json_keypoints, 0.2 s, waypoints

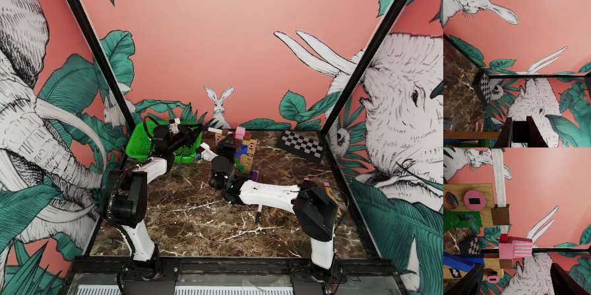R 389 16 294, 96 -27 1, -1 -1 100, 73. L 495 147 276, 69 -72 0, -1 0 100, 16. Camera -122 54 879, 64 0 -77, 1 -100 1
{"right": {"points": [274.0, 48.9, 293.1, 390.1, 16.7, 247.9, 388.8, 15.6, 340.7]}, "left": {"points": [412.3, 234.0, 276.1, 494.9, 147.0, 294.1, 495.1, 147.1, 258.5]}}

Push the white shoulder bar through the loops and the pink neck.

{"right": {"points": [274.0, 48.9, 293.1, 390.1, 16.7, 247.8, 388.8, 15.6, 340.8]}, "left": {"points": [411.4, 229.4, 277.3, 492.9, 141.3, 292.7, 493.1, 141.5, 262.1]}}
